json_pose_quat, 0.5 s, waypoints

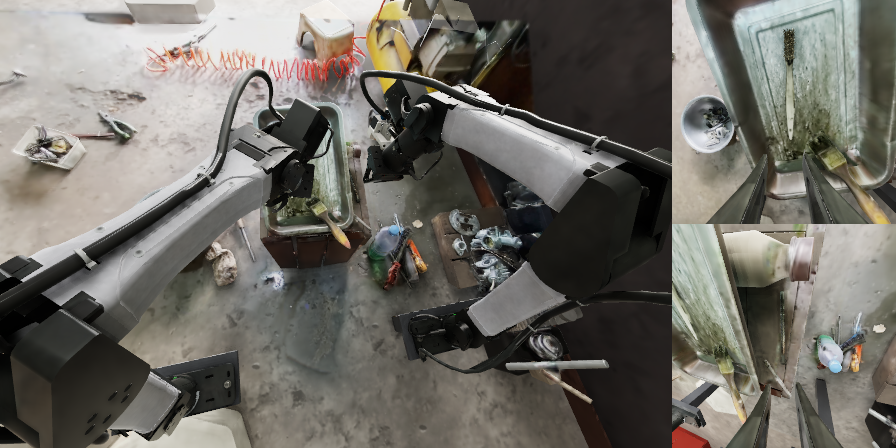R 370 -166 91, 10 27 -96, 3 -96 -27, 23. L 377 31 114, 44 -4 -90, -24 -97 -8, 34. Camera 98 27 598, 32 -16 -94, -19 -98 10
{"right": {"position": [0.370, -0.166, 0.091], "rotation": [0.137, -0.989, -0.010, -0.050], "gripper": 0.023}, "left": {"position": [0.377, 0.031, 0.114], "rotation": [0.011, -0.966, 0.128, -0.224], "gripper": 0.034}}

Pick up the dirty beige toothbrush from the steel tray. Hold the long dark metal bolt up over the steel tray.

{"right": {"position": [0.371, -0.167, 0.093], "rotation": [0.135, -0.989, -0.013, -0.054], "gripper": 0.021}, "left": {"position": [0.386, 0.019, 0.118], "rotation": [0.003, -0.962, 0.118, -0.247], "gripper": 0.033}}
